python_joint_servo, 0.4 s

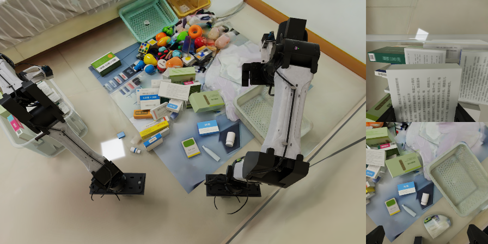R joints -13 77 98 -83 -5 -11, 277 -274 471, 48 -2 -88, -1 -100 2, 94. L joints 50 130 124 -68 10 95, 347 596 286, 30 10 -95, -69 -67 -29, 63. Camera -165 -33 998, 47 1 -88, 2 -100 0
right.servo_j([-0.227, 1.339, 1.710, -1.453, -0.085, -0.198])
right.gripper.move(0.094)
left.servo_j([0.870, 2.276, 2.169, -1.189, 0.171, 1.661])
left.gripper.move(0.063)

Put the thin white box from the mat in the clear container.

right.gripper.move(0.095)
left.servo_j([0.915, 2.471, 2.450, -1.316, 0.218, 1.710])
left.gripper.move(0.023)
